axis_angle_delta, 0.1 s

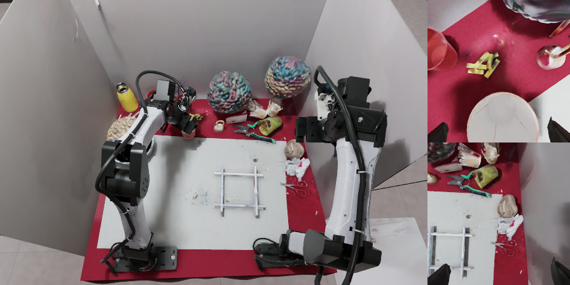R 281 -279 307, 48 -1 -88, -2 -100 0, 92. L 477 104 98, 41 -33 -85, -62 -79 1, 91. Camera -96 5 931, 49 -1 -87, -3 -100 -1

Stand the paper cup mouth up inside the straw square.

right position: 0.0 0.0 0.0; rotation: 0.08 -0.67 0.74 0.1; gripper: 9.2
left position: 0.1 -0.3 -1.7; rotation: 0.06 -0.03 1.00 0.7; gripper: 9.1
